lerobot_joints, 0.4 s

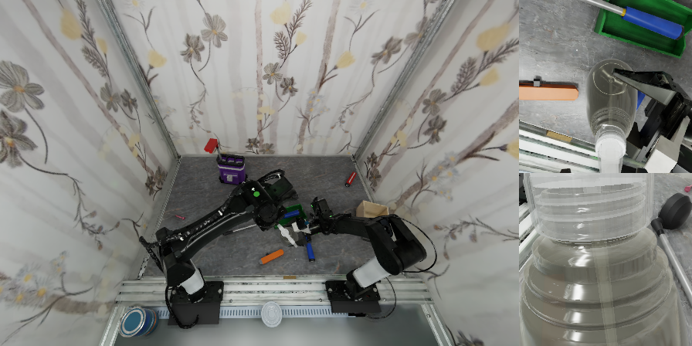R joints 21 91 34 -6 -68 -69, 194 -60 93, -19 92 -33, 96 24 12, 74. L joints -58 93 100 -77 0 -92, 191 11 251, 20 -27 -94, 52 -79 33, 34. Camera -112 73 897, 63 -2 -78, -1 -100 1
{"right_j1.pos": 21.4, "right_j2.pos": 91.4, "right_j3.pos": 34.4, "right_j4.pos": -6.1, "right_j5.pos": -68.3, "right_j6.pos": -69.4, "right_grip.pos": 76, "left_j1.pos": -58.0, "left_j2.pos": 93.2, "left_j3.pos": 100.2, "left_j4.pos": -77.0, "left_j5.pos": -0.3, "left_j6.pos": -92.2, "left_grip.pos": 35}

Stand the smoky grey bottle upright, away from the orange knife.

{"right_j1.pos": 19.3, "right_j2.pos": 87.9, "right_j3.pos": 34.5, "right_j4.pos": -5.9, "right_j5.pos": -69.5, "right_j6.pos": -70.5, "right_grip.pos": 34, "left_j1.pos": -49.7, "left_j2.pos": 94.5, "left_j3.pos": 94.0, "left_j4.pos": -81.0, "left_j5.pos": 7.2, "left_j6.pos": -77.2, "left_grip.pos": 35}
